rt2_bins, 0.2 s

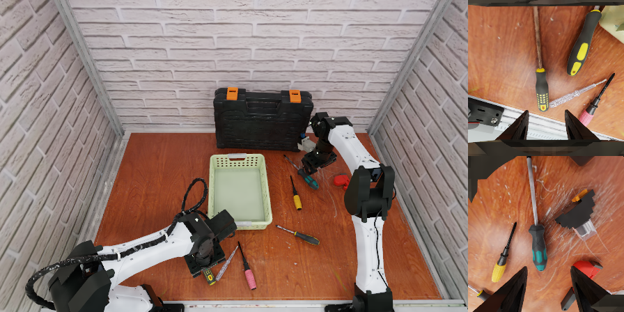R 477 -250 73, 6 -1 -100, 50 -86 4, 61. L 127 141 63, 0 -4 -100, 48 -88 3, 53. Camera -129 64 891, 64 0 -77, -1 -100 0

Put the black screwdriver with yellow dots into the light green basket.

0 129 129 124 128 129 129 87 128 127 125 129 128 129 108
